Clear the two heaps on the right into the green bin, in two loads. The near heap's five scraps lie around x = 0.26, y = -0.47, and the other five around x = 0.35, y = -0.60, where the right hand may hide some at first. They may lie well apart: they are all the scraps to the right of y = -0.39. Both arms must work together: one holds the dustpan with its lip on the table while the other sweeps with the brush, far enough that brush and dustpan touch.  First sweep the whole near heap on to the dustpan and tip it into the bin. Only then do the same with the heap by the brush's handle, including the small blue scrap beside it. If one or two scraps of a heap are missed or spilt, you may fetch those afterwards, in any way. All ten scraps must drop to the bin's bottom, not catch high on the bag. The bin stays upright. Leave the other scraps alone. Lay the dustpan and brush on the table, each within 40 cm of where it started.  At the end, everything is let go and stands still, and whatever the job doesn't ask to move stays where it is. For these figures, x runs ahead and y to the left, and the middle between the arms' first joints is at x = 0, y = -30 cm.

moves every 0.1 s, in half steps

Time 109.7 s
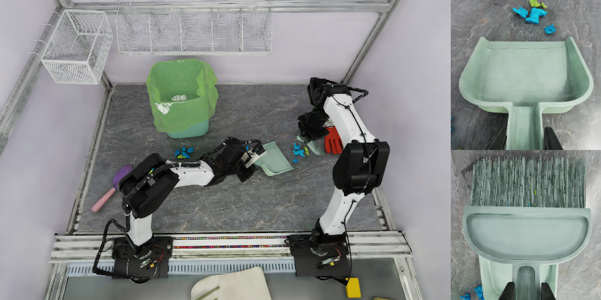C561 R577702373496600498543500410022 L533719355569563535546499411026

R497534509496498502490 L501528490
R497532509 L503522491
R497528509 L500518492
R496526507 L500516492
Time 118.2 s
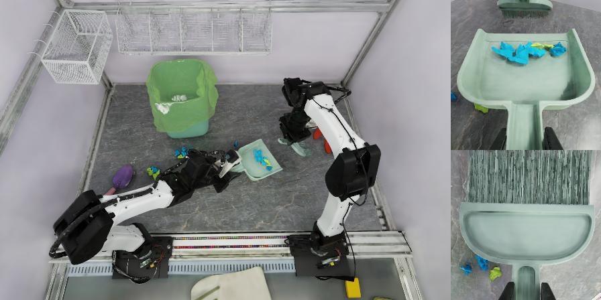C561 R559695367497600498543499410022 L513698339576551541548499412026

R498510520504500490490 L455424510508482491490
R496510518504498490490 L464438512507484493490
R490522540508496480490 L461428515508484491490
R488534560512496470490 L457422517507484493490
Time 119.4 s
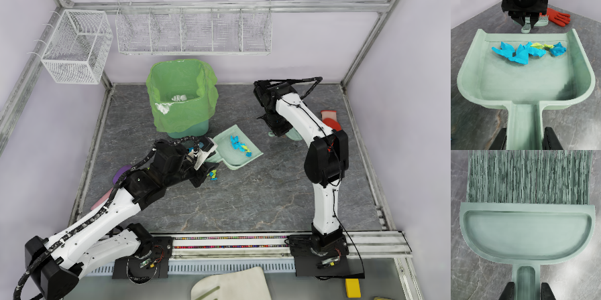C561 R556706385533593515548498412022 L493676338568553551561499421026

R500558555524496463490 L464390529512488490490
R501556548522496465490 L465396528512488490490
R503568538519496466490 L463392531514490488490
R505576532517498467490 L458392532514490491490
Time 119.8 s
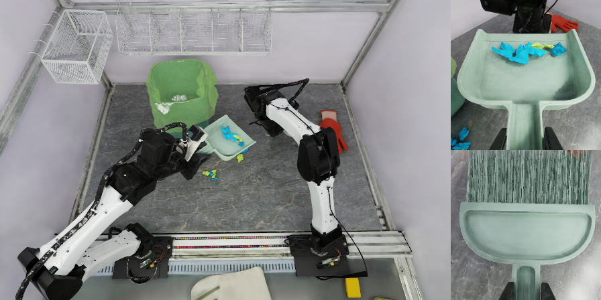C561 R556713391545586525551499414022 L487666341565553555566497425026

R508574527516500471490 L461396535514490491490
R506574522513500477490 L462396541515492492490
R505574518512500481490 L459406544514494494490
R505568515509500484490 L460414545513494495490
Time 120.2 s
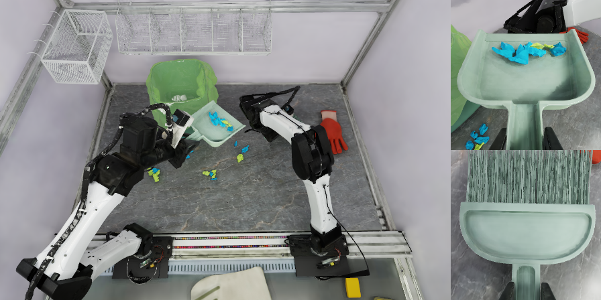C561 R556722394552580529551499414022 L479655346561552560571497430026

R503564508507500487490 L458416548514494494490
R503560506507500490490 L458418551514496494490
R503552503505500491490 L459424552515496495490
R503542503503500491490 L455430556517496497490
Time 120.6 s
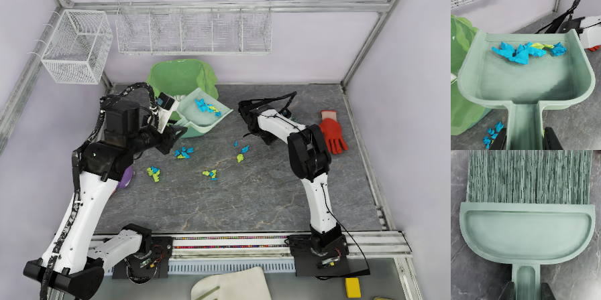C561 R556727394553579531551500414022 L470648352558552563576495435026

R504534501503500491490 L449438559517496497490
R504528498500498492490 L448440561517496497490
R506526497500498492490 L447450565518496498490
R504524496500498492490 L447458565520498497490
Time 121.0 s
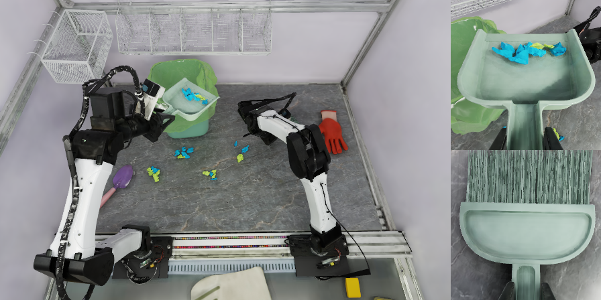C561 R556728395553579532551501414022 L461646360554553565579494439026

R505524494498498490490 L444464568521498498490
R504522496498500493490 L463460553521500498490
R503516497 L470458549524502501490
R503508497 L472454548525502499490
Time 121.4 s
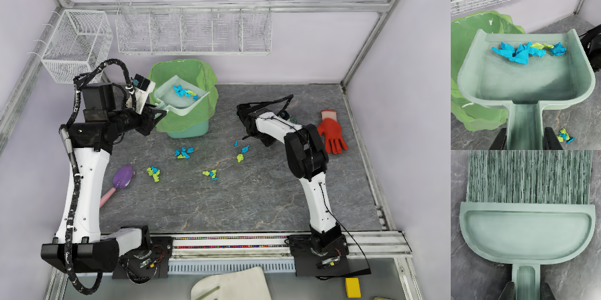C561 R556730395556576533551499414022 L454649366553554566581492442026

R501508496 L465456552527498501490
R501508496 L466458553526498502490
R501508496 L473456549526500502490
R500506494 L476454543526500502490
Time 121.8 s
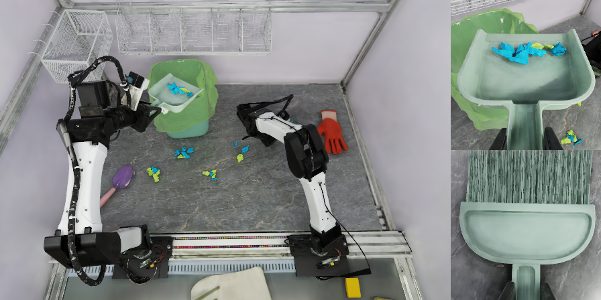C561 R556730395556576533551500414022 L450650369551554566582491444026

R501506496 L479452540528500502490
R501506496 L480452539528500502490
R500506494 L481452540527500503490
R501506496 L480458542524500504490
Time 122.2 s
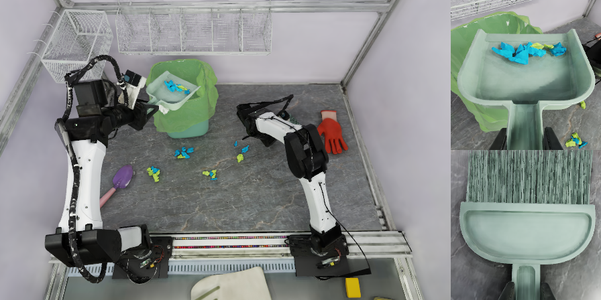C561 R556730395556576533551500414022 L448650371551553568583492445026

R501506496 L480460539523500502490
R501506496 L483456536526500502490
R500506494 L487450532526502502490
R501506496 L491450530526502502490
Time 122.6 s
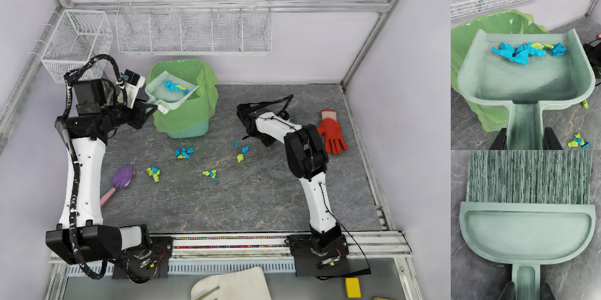C561 R556730395556576533551500414022 L447651372550553568583491445026

R501506496 L490452529526502502490
R501506496 L490452529526500502490
R500506494 L490452529524500504490
R500506494 L492456526521500504490
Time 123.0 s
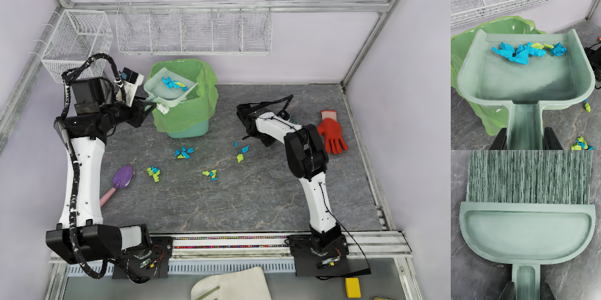C561 R556730395556576533551500414022 L446648374550551570583494445026

R500506494 L495466520517502502490
R501506496 L496480513513502501490
R498506496 L499492507
R498504496
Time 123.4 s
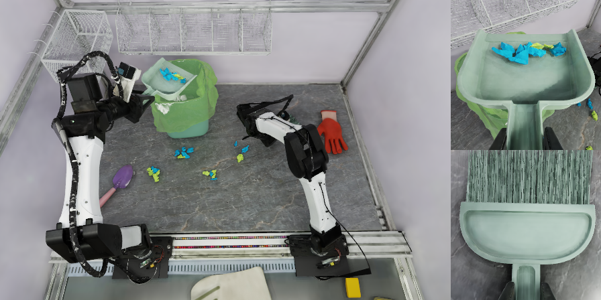C561 R556730395556576533551500414022 L445644376550546573583499444026

R498504496
R500504497 L501506499
R500504497 L501506499
R500504497 L501506499
R500504497 L501506499
R500504497 L501506499
R500502497 L501506499
R500502497 L501506499
R500502497 L501506499
R500504497499498499530 L504506498493496496490
R500502497499498499530 L507506498489494495490
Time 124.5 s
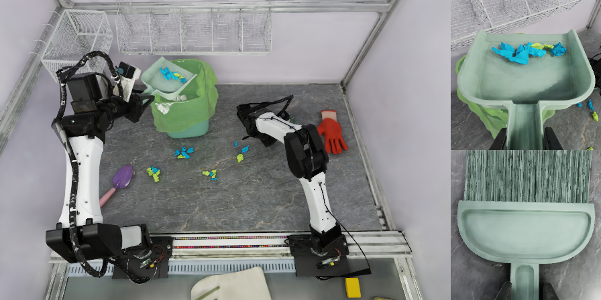C561 R557731394557576531551498414038 L445644376551545573583499444026

R501502499499500499523 L515508495478486488490
R493504510504498504500 L524506495470478482490
R490498513504498504500 L528500494464472477490
R489494512504498504500 L527492492461466474490
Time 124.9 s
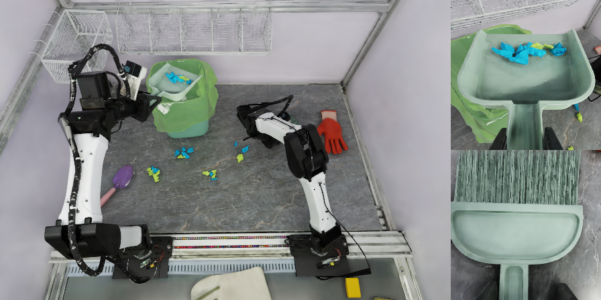C561 R558730393558576530550496413050 L451646375551551570585485450026

R485466510504496504500 L522494491460462473490
R482436508504496504500 L522498491458460471490
R483408503504494504500 L518500492457460470490
R486382506509492503500 L515496492458460469490
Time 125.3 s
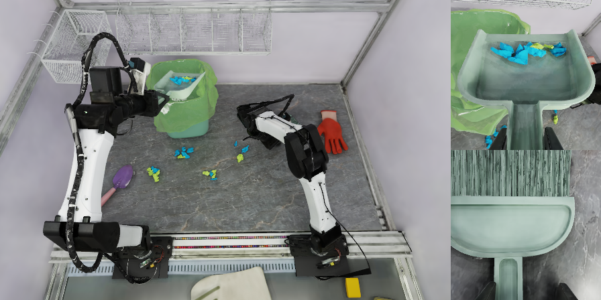C561 R557730390557579524550490414050 L457645374549557566587464467026

R509372514520480499500 L511492494462458467490
R530362523528468499500 L510486493464458466490
R556362525534458499500 L508480494468458464490
R566370541541452500500 L506476497471458464490
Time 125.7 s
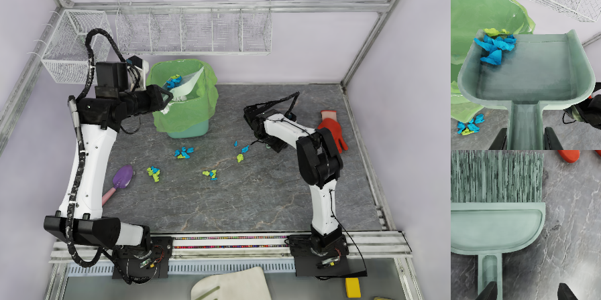C561 R564723383554580527560486421050 L460644374548560564583446489026

R545390557541464500500 L500484497478466474490
R541396564542462499500 L503482497478466474490
R543396565545456499500 L504480498478466471490
R533400553541464497500 L503482500482472478490
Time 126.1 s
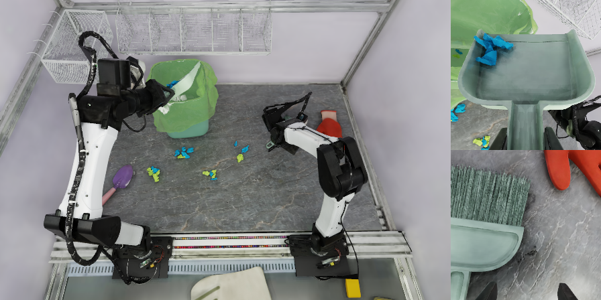C561 R574721380547581536573487433050 L461641374547560565575434506026

R544384558545462499500 L500480500481470476490
R549376568549458497500 L500478503478466474490
R538388555545466496500 L499482501482472478490
R543382557547466494500 L497480503481472476490
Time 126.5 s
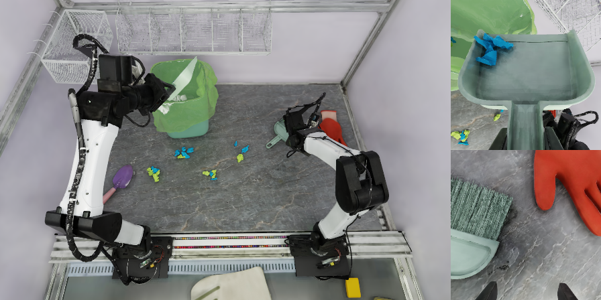C561 R583718380539581544583491444050 L463639375547560565565427520026

R537382563547466494500 L493482504479470475490
R533388553544470495500 L495480506482472478490
R530386556545476493500 L492478509479470475490
R520388557545480493500 L490476510475468474490
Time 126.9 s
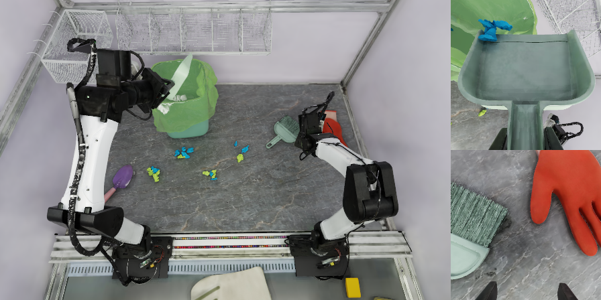C561 R588716379531580551589494455050 L463635376547559565553422533026

R511394555542486493500 L492480509481474479490
R509394555542492493500 L489486506478474479490
R509394555542496493500 L490492502477474481490
R510394553545500493500 L489486506478474479490
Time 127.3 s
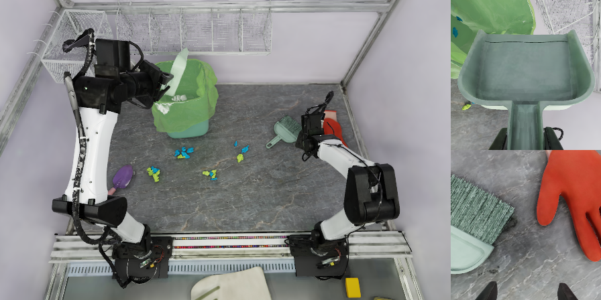C561 R587716380527581552592494461050 L463632379547559566540420544026

R511394552545502493500 L490492502483478484490
R511394552542502493500 L490494499483480486490
R513402548539504493500 L489494500481480485490
R511422541532504495500 L487490505483478484490
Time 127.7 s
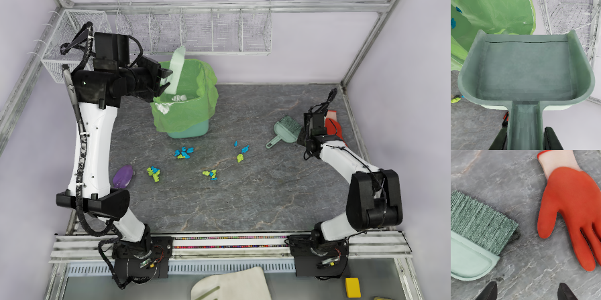C561 R588709383528575560592497461050 L463630380547559565530420552026

R508444535525504496500 L487496502484482488490
R504464525517504497500 L489502497486484492490
R502480516510502498500 L487502496487486493490
R500490508 L487502496490488496490
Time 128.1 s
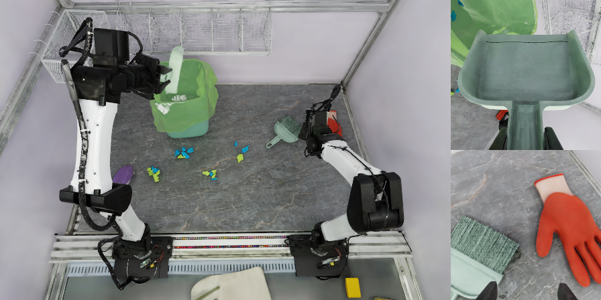C561 R589704386531569566591498459050 L463629381547560565523421557026

R497496503 L489502497493490499490
L489504497494492500490
L489504497494494500490
L487504499496494502490
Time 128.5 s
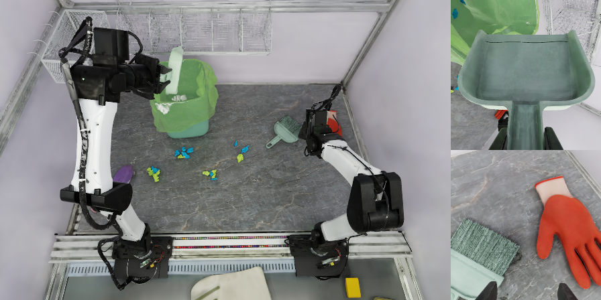C561 R589703387531568566591499459050 L463629380546561564521422558026

L489504500497494500490
L490504499
L493502499
L497502497
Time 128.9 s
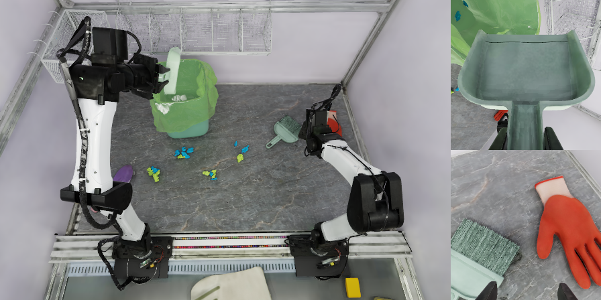C561 R589703387531568566591499459050 L461629381545561565520422560026

hold
hold
L500498497
L501494496
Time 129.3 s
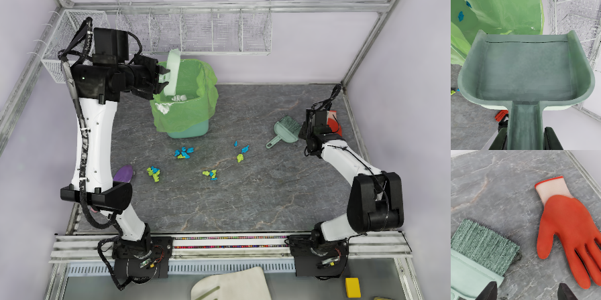C561 R589703387531568566591499459050 L461630381544562564520423561026

L501492496
L501492496
L500490497
L500492497
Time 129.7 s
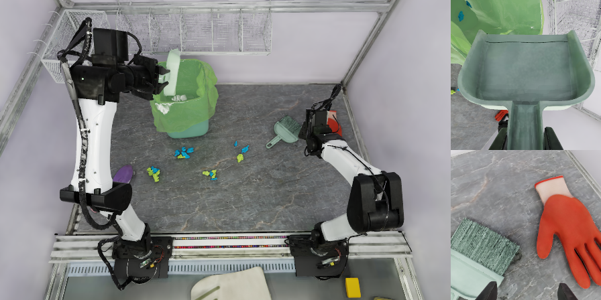C561 R589703387531568566591498459050 L461630380544562564520423561026

L500494500
L501496501
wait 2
L499494499507502501490
L498492496510504501490
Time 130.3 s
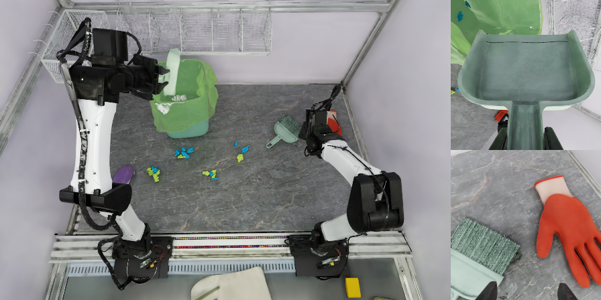C561 R589703387531568566591498459050 L461630380545562565520423560026

L493486490523510502490
L488478486535514503490
L500474492544518506490
L516462498550522508490
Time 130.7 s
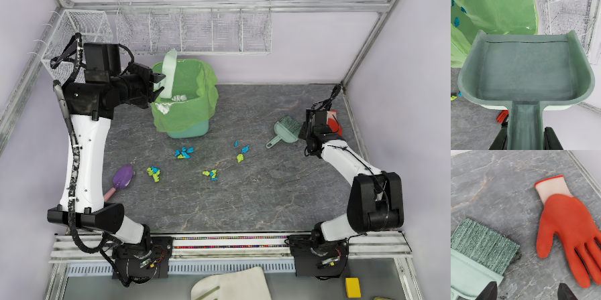C561 R589703387531568566591498459050 L459629376546555570523417550026

L550462520547524517490
L575472535539524523490
L572484538526520522490
L571502545518512525490
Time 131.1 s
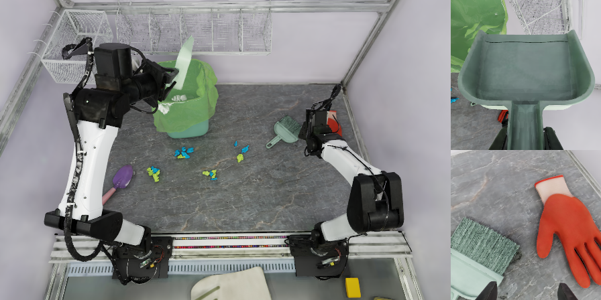C561 R589703387531568566591498459050 L469625377552546572535412532026

L568506550515508528490
L576506550516506529490
L561506541513506524490
L555514541512502525490
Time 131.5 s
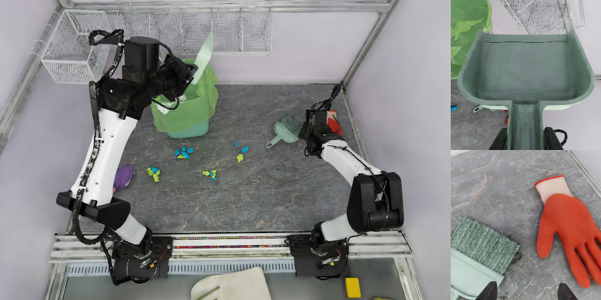C561 R589703387531568566591498459050 L481626381551548571546415525026

L559518542513502526490
L573522545514504529490
L562524536509506525490
L556532539509504525490
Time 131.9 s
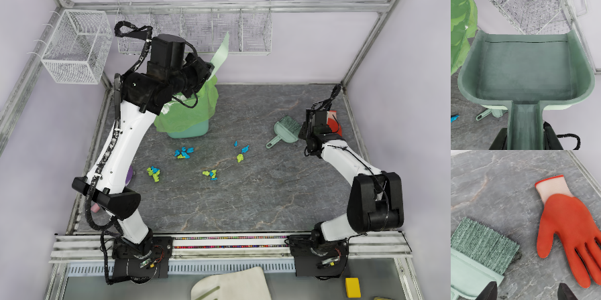C561 R589703387531568566591498459050 L491629385548550572556419519026

L556540537509504528490
L568548539512506531490
L560540532511506527490
L555548535511506527490
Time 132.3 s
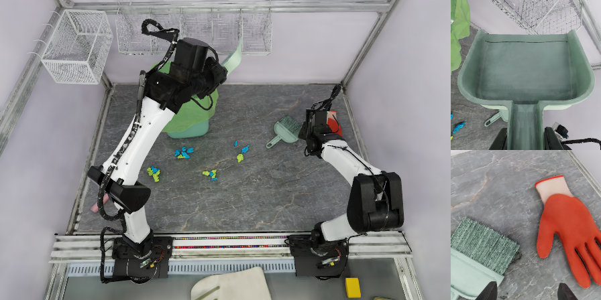C561 R589703387531568566591498459050 L500636388545555571566427515026

L551548537513506526490
L558552538516506529490
L552546532513506524490
L550566534512506525490
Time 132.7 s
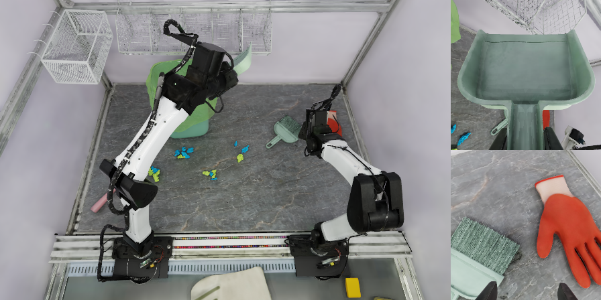C561 R589703387531568566591498459050 L507641391542555572574433508026

L546580535509506528490
L549592538511508532490
L545576531509508525490
L542582529511508527490
